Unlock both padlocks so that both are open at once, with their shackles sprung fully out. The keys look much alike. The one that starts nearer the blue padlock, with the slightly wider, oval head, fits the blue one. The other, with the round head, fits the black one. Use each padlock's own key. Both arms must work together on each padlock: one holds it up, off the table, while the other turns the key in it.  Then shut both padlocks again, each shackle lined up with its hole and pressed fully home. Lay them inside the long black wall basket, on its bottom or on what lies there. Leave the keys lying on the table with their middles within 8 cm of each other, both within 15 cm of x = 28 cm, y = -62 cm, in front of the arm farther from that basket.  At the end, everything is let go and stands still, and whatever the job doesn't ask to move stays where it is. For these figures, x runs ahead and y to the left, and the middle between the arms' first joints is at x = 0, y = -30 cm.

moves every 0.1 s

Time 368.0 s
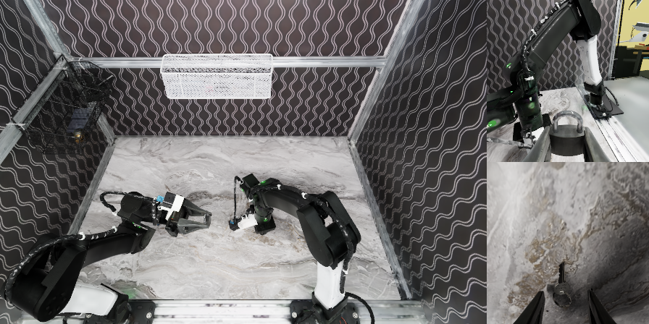C551 R519718352500600503473497596042 L479659331598494483483505402032

R500504499
hold
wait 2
R499502500
R499504500
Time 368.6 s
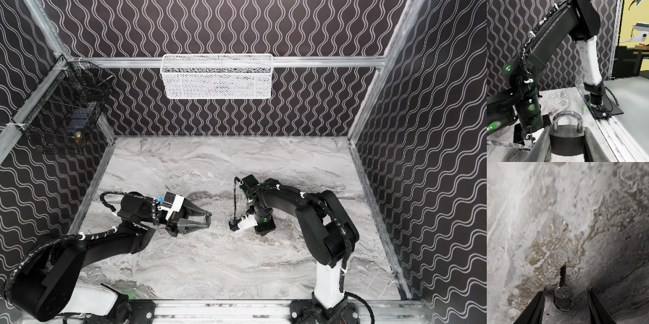C551 R519719352500600502473498596042 L479659331598494483483505402032

R500507498
R502509497
R503509496
R502507497
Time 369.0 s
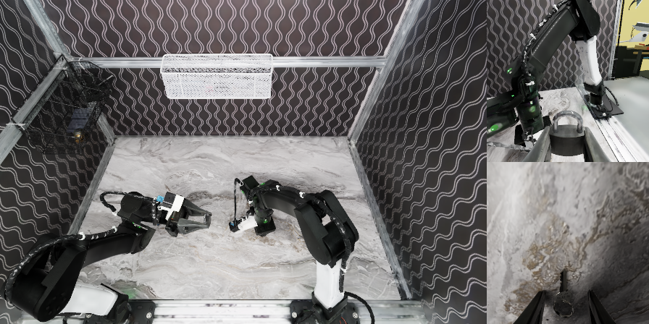C551 R519720352500600503473498596042 L479659331598494483483505402032

R502506497
R502506497
R502506496
R502506496
R503506496
R502506496
R502506496
R503506496
R502506496
R502506496
R503506496499501500460
R503506496499501500460
